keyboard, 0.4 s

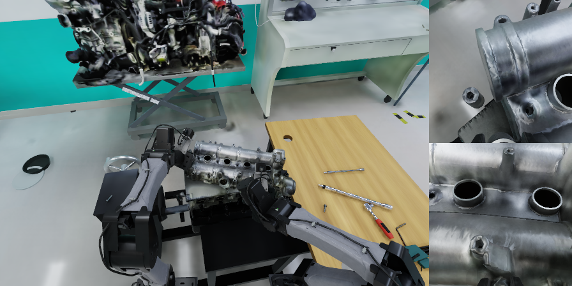R 142 677 409, 10 54 84, 99 -2 -11, 16. L -115 660 531, 35 72 60, 87 -1 -50, 28. Camera 871, -1 74 68, 100 2 0

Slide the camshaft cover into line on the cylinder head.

R> d12 s3 q3 x16 L> d1 r2 s30 q3 x28
